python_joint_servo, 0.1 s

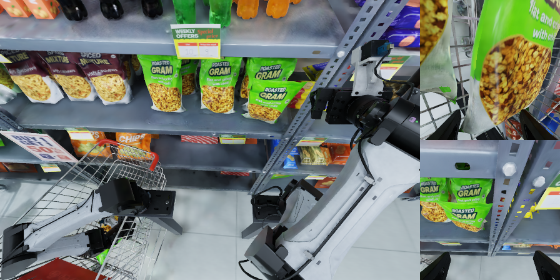R joints -41 38 65 -66 -34 -27, 190 -269 318, 85 0 -52, 2 -100 3, 95. L joints 119 186 70 -2 26 49, 6 374 -347, 59 -16 -79, 77 -19 61, 71. Camera -139 3 651, 51 2 -86, 5 -100 0
right.servo_j([-0.718, 0.657, 1.129, -1.157, -0.601, -0.465])
right.gripper.move(0.095)
left.servo_j([2.074, 3.246, 1.225, -0.038, 0.452, 0.861])
left.gripper.move(0.071)

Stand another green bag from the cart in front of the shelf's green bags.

left.servo_j([1.989, 3.278, 1.241, -0.070, 0.588, 0.816])
left.gripper.move(0.084)
